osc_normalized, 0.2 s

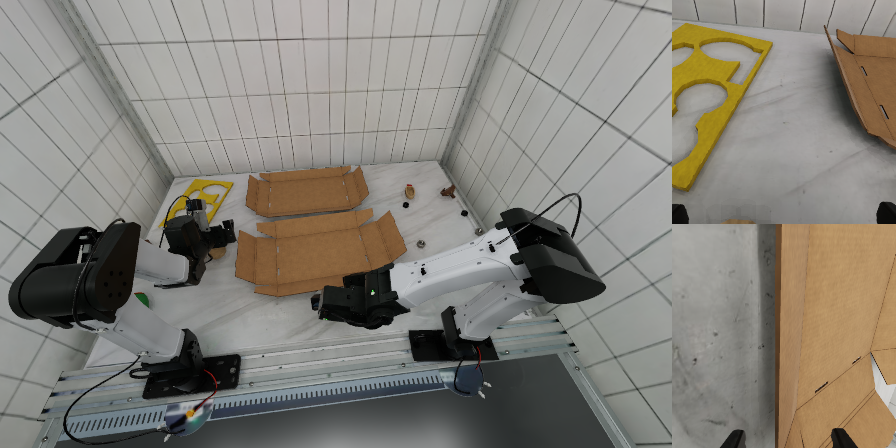R 153 -85 62, 70 3 -72, 71 7 70, 43. L 392 306 81, 93 -3 -37, 1 -100 9, 92. Camera -164 -1 675, 66 -7 -75, -11 -99 0

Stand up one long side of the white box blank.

[0.011, 0.023, -0.082, 0.008, -0.002, -0.016, 0.08, 0.000, 0.000, 0.000, 0.000, 0.000, 0.000, -1.00]
